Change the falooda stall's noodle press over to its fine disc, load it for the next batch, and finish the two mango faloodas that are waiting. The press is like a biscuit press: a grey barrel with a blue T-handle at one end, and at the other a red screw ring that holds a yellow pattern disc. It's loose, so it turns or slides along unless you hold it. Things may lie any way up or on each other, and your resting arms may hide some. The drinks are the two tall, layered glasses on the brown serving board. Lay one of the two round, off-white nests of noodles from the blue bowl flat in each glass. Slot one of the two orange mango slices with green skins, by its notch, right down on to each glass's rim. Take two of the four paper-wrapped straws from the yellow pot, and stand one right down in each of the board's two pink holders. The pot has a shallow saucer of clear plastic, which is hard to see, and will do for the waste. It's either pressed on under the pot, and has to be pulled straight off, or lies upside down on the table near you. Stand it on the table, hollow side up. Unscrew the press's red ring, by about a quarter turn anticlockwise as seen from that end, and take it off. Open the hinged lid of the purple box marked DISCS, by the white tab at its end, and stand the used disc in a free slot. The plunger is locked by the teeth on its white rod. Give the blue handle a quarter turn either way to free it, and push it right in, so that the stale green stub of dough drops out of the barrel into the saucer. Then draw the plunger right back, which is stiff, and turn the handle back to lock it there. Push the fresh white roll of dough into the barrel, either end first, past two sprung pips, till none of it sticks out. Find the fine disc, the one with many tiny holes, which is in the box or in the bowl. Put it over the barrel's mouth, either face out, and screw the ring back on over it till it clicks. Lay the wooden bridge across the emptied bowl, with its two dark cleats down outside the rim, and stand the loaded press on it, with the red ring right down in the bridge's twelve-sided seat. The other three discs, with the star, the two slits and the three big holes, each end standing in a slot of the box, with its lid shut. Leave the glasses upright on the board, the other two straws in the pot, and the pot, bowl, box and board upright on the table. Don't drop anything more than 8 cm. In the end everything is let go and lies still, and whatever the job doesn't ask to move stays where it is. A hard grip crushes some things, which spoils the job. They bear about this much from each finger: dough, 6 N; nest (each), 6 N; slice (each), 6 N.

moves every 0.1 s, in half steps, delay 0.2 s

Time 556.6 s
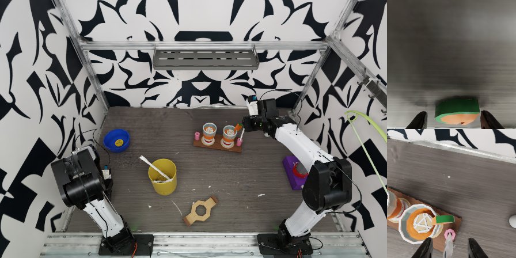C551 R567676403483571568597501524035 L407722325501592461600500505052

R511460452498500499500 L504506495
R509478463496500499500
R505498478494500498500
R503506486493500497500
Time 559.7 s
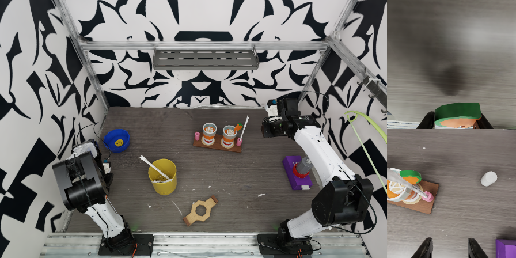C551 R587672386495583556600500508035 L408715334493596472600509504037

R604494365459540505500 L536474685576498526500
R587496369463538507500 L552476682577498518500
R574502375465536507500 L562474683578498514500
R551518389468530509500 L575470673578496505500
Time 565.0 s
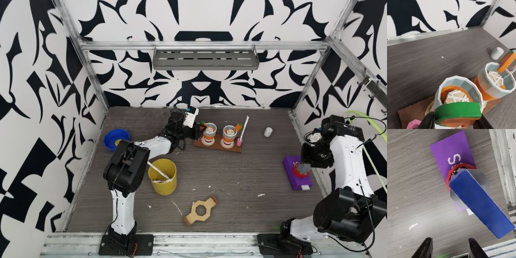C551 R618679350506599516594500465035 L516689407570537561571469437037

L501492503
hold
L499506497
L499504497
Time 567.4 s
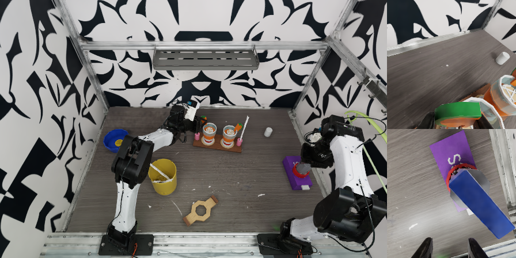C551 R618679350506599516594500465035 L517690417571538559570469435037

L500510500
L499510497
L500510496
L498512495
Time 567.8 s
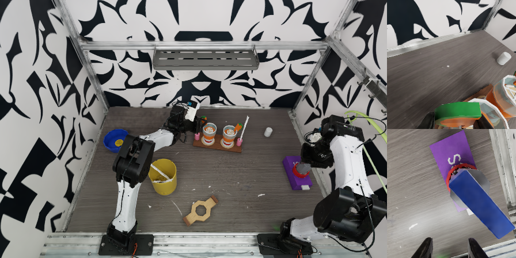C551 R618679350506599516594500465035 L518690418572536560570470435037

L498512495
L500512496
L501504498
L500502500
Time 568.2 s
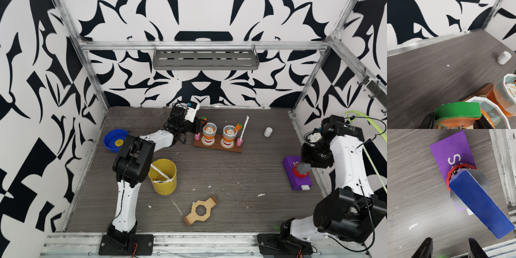C551 R618679350506599516594500465035 L518691417572536560569470435037

hold
hold
hold
L500508500
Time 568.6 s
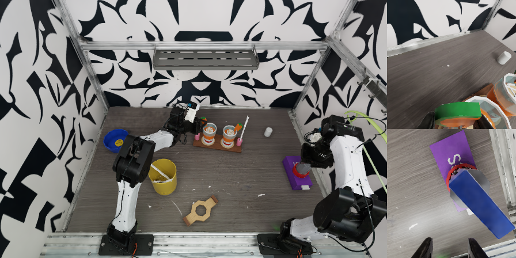C551 R618679350506599516594500465035 L518692417572536560569470434037

L500516500
L500514500498500499509
L500510500498500499509
L500500500498500499505
hold
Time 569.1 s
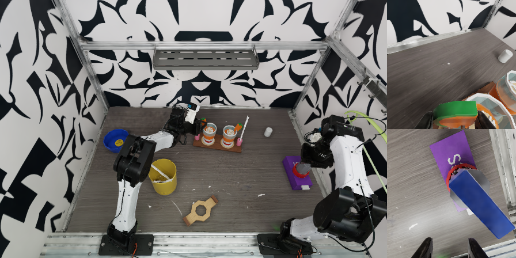C551 R618679350506599516594500465035 L518694417572536560569470434043

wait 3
L501498498
L491492490
L480488479498502499500
L461496456496506509500
L447496440496510520500
L421462427505516535500
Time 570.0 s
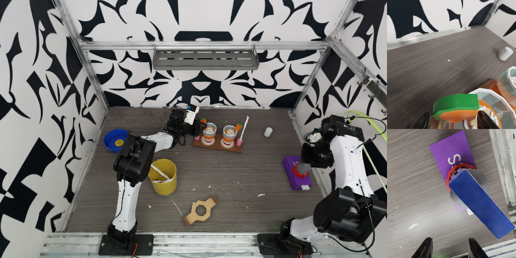C551 R618679350506599516594500465035 L516695416572537559569469434045

L404426427514520545500
L395394417524526546500
L395382406529530546500
L404402384526534547500
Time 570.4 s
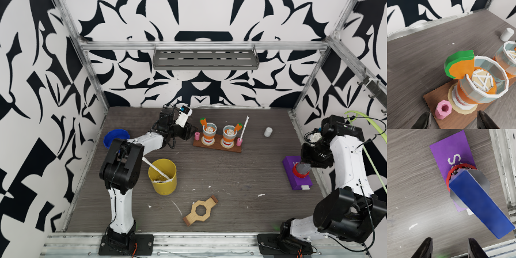C551 R618679350506599516594500465035 L503690408569547556569480431045

L411430367519536549500
L420450351514538546495
L425456343512538546495
L434460333511540541495
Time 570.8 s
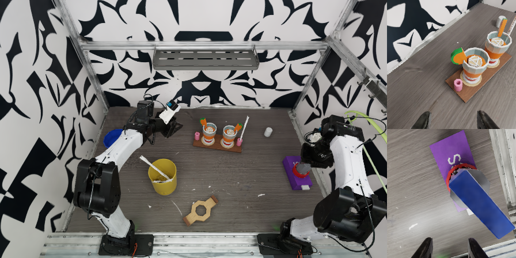C551 R618679350506599516594500465035 L486670394565551556562507422044

L442464323512540539500
L453474317510542534500
L461482312509542532500
L471490309508542529500
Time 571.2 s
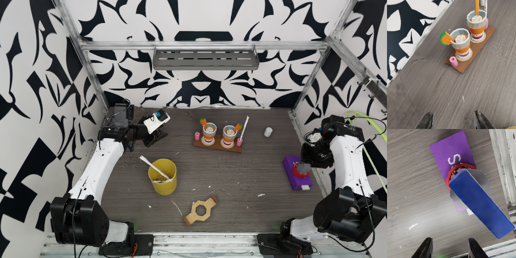C551 R618679350506599516594500465035 L474660373562558553547528416039

L482498305508542527500
L491500313512542524500
L498500322517540522500
L501528358513532516500
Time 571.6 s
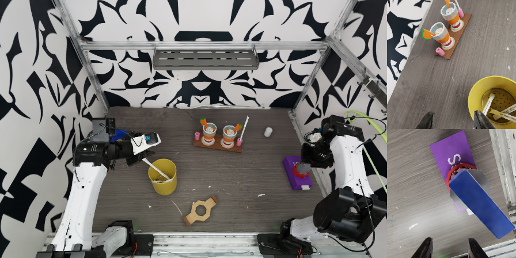C551 R618679350506599516594500465035 L468654348561562550527543414039

L501554390508524512500
L502584432493518506500
L502594464487512501500
L504580480484510496500
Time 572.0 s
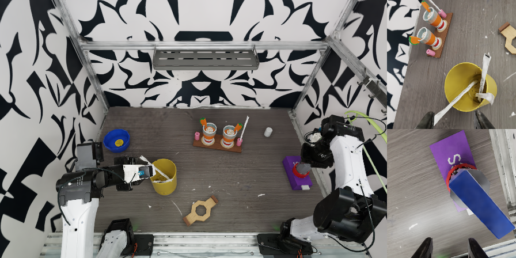C551 R618679350506599516594500465035 L466657329560562551512555417039

L504558484489506496500
L507524488498506495500
L509508489500506496500
L510498487501504496500
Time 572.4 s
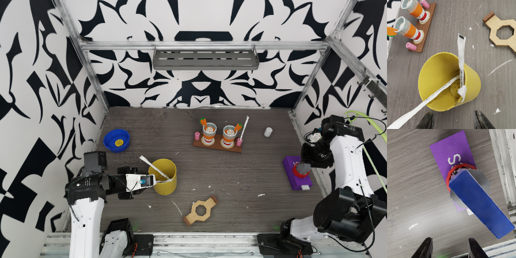C551 R618679350506599516594500465035 L464671327560567543510547412039

L510498487500504496500
L510498487500504496500
L510498485500504496500
L510500487
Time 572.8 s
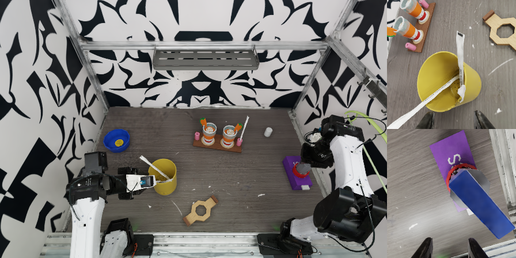C551 R618679350506599516594500465035 L464671327560567544510548413039

L507500488
L506502491
L502502494
L501502496
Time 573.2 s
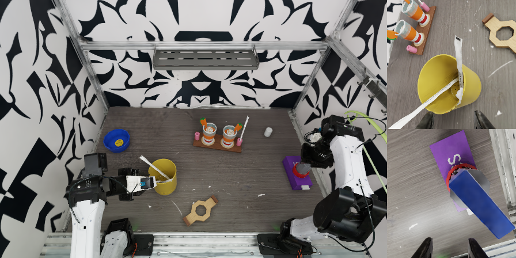C551 R618679350506599516594500465035 L465671326562565544510549413039

hold
hold
hold
hold
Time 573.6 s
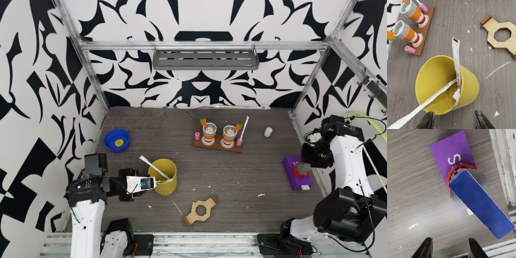C551 R618679350506599516594500465035 L466671325562565543510548413039

L495508507501484492500
L493514512503468482500
L501518518502472484500
L511512526503482488500
L517506533505490493500
L514514536503490497500
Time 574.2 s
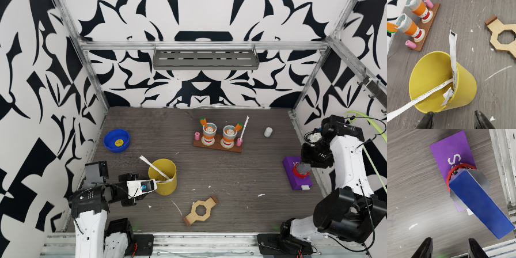C551 R618679350506599516594500465035 L466675324562562548520547414039

L510516534504490500500
L509516532506490502500
L508514529504492501500
L506512524506492502500
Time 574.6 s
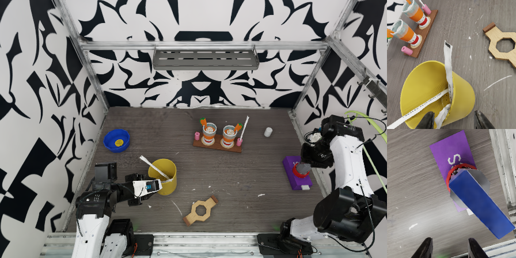C551 R618679350506599516594500465035 L471679326566560545520545413039

L497502523506490502500
L494498521507490503500
L491492522507490503500
L492494520507492505500
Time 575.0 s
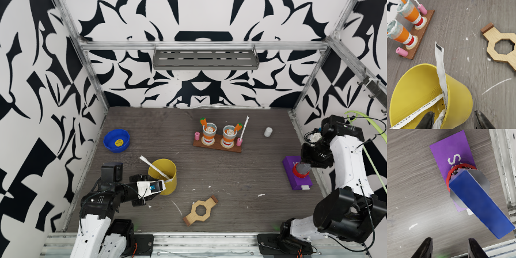C551 R618679350506599516594500465035 L473681326566560544519544412039

L493496519505492504500
L493496517505494504500
L494494515506494502500
L496496511
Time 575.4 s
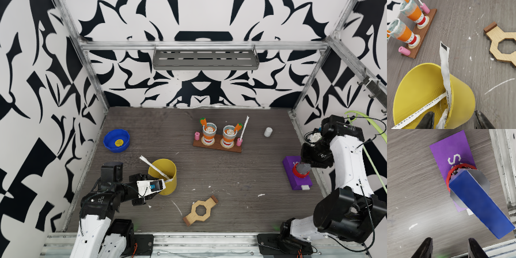C551 R618679350506599516594500465035 L473681327565560546520545413039

L498498506
L499498502
hold
hold
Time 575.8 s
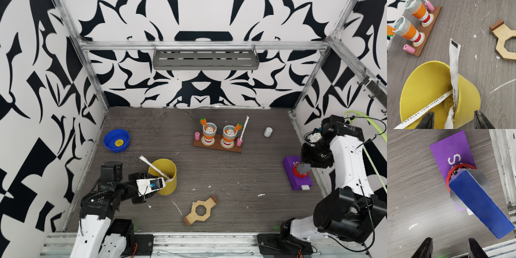C551 R618679350506599516594500465035 L472681329563560549522547414039

hold
L501500498500500500461
L501500498498500499461
L501500498500500500484
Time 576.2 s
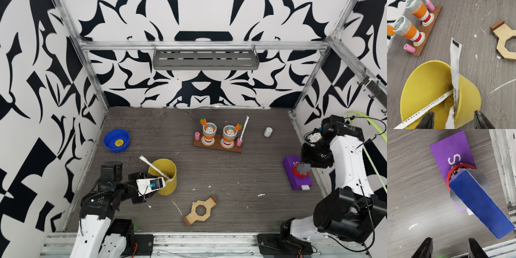C551 R618679350506599516594500465035 L472681329563560549522547414028

L499500497498500499495
hold
hold
hold
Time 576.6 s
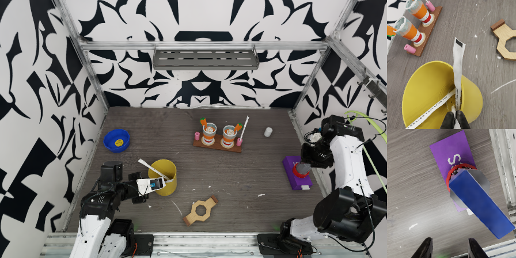C551 R618679350506599516594500465035 L472680329563560549522547415005

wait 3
L500488485491500501496
L499474471487500501496
L498448462487500501496
L499432461488498502496
L498416458491496501496
L496410455490494503496
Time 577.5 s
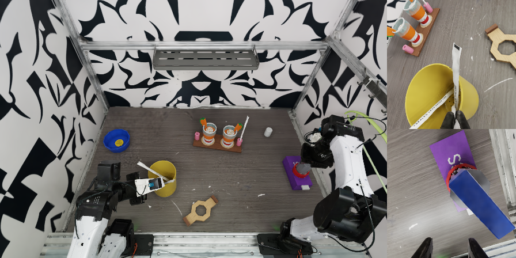C551 R618679350506599516594500465035 L472675325563562547522544413004

L487406458490484504496
L478404463486476507496
L489378463497484501496
L506352464506494496496
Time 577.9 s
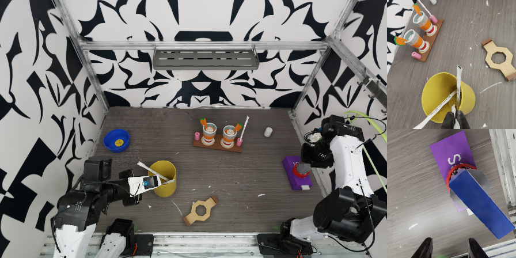C551 R618679350506599516594500465035 L472657319563561548524544413004

L523382524497486492496
L526422590484468491496
L529470654472448495496
L538480673472450495496
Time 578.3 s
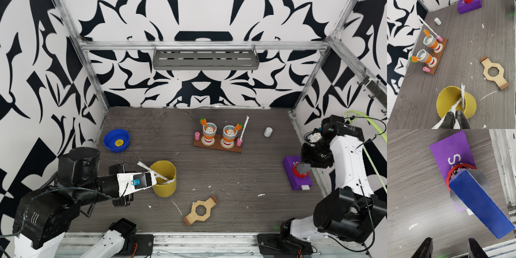C551 R618679350506599516594500465035 L475633313567557548522546414004

L543474671482452491496
L545464662493454486496
L548474659495454485496
L550478654498456484496
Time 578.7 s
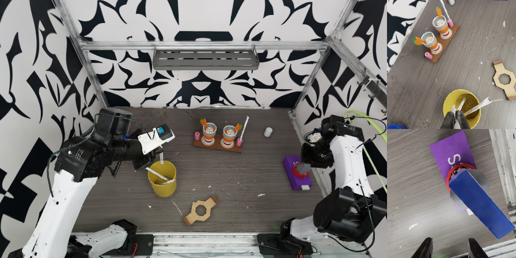C551 R618679350506599516594500465035 L481634338554569547542527413004

L554490655498456484496
L557500659497458486496
L558514657497458486496
L556522654500458485496
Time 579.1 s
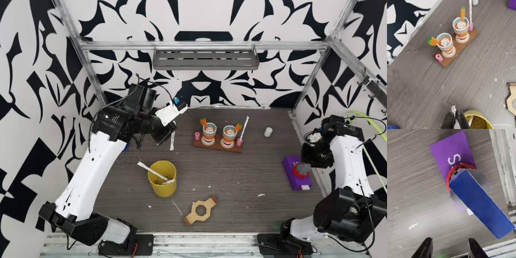C551 R618679350506599516594500465035 L489636361547572551559517421004

L557534648500458485496
L558536646502458486496
L558544640503460486496
L555554630503464488496
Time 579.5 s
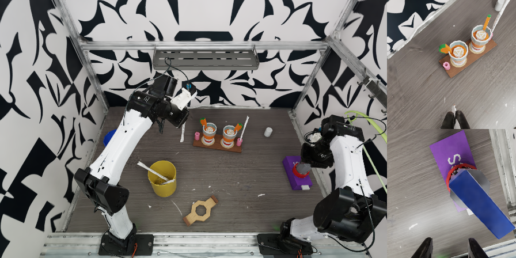C551 R618679350506599516594500465035 L498645383540575552573508432004

L548554612504468489496
L543546601506470490496
L537538584507476492496
L535530574509480493496
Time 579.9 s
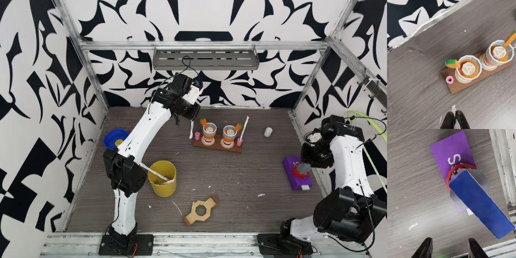C551 R618679350506599516594500465035 L506658400535577553583502444004

L524514553510486496496
L516500536510490497496
L511486526512492498496
L511482522513494499496
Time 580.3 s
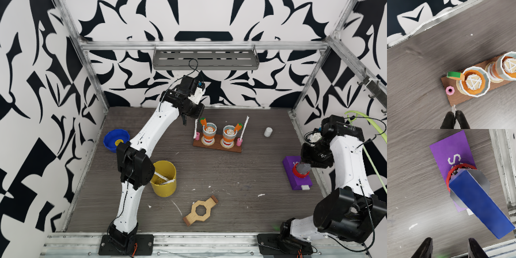C551 R618679350506599516594500465035 L509665407532578554587499450004

L510492519511494500496
L510494517509496499496
L509496516509496499496
L506498513506498500496
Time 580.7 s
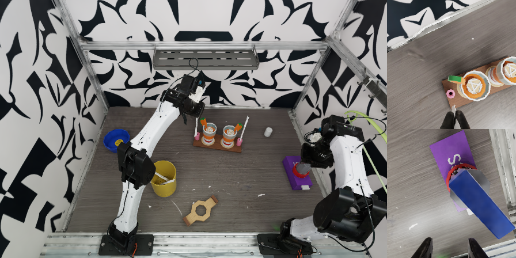C551 R618679350506599516594500465035 L510663408532576556587500451004

L503502510
L500504504
L501504503
hold
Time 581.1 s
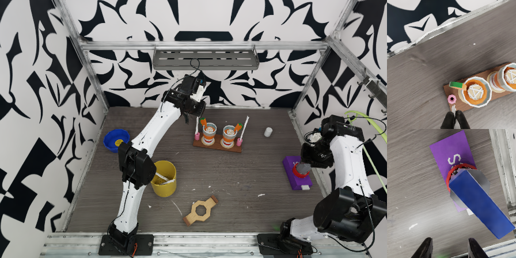C551 R618679350506599516594500465035 L510663410531574560588501453004

hold
hold
L499498497
L499498497
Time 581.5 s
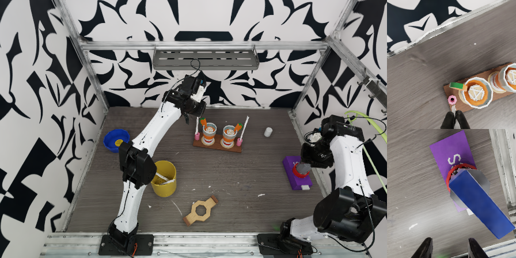C551 R618679350506599516594500465035 L511664411531574559588501453004

L500500506
L498502514
L502504522503500499496
L502510522
L500514515
L499510513
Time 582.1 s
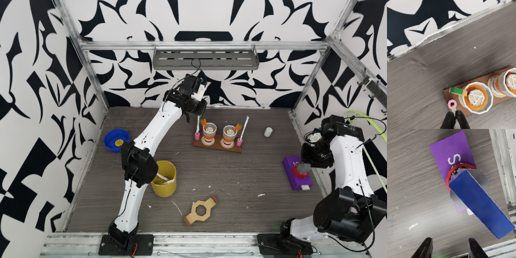C551 R618679350506599516594500465035 L512663413531573560588501453004

L494510504
L493512501
L493512501
L490506498
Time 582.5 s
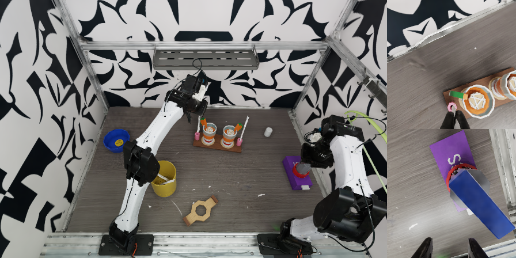C551 R618679350506599516594500465035 L513665414531573560588501453004

L492488499
L491484501
L490486498
L490486498
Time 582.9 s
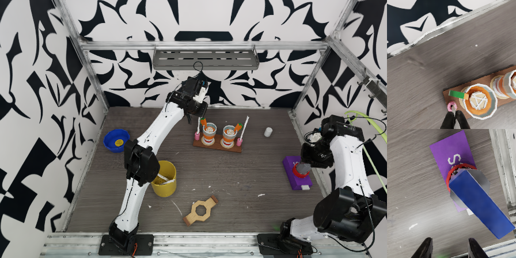C551 R618679350506599516594500465035 L513668414531574559588501453004

L490486498
L490482498
L495480496
L497482497
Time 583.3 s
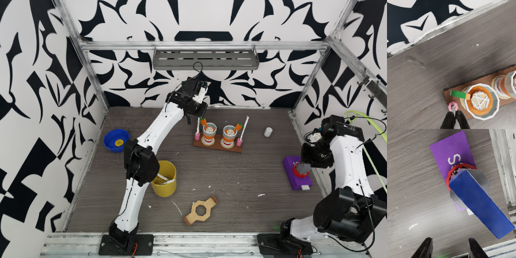C551 R618679350506599516594500465035 L512669415530575559588502453004

L500488496
hold
L502506501
L504506501
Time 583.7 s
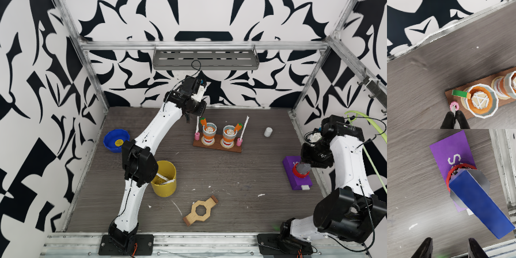C551 R618679350506599516594500465035 L511666414531573561588502453004

L502506501
L502506501
L502506501
L502506501
L502506501
L502504501
L502506501
L502506501
L502504501
L502506501
L502504501
L501506503
L503508503
L506510502
L507510499
L506514500
L504518500
L502514501
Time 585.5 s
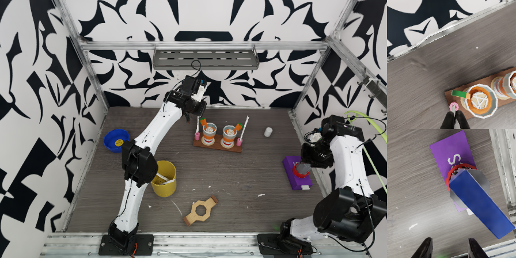C551 R618679350506599516594500465035 L511666414531573561588502453004

L502510501
L502504501
L502500501
L503496499
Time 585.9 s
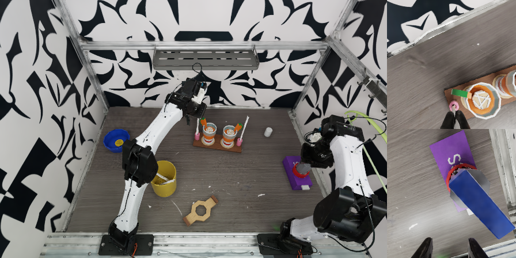C551 R618679350506599516594500465035 L511670414530575559588502453004

L501492498
L501494498
L501490496
L500484496
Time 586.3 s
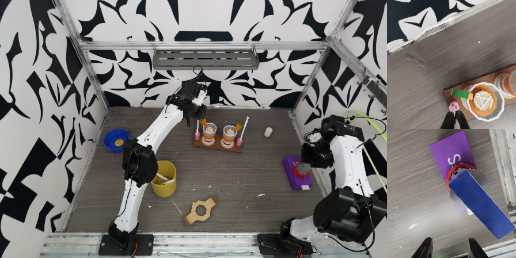C551 R618679350506599516594500465035 L511673415530575559588502453004

L500482496505500498496
L499478493
L497478492
L497476492
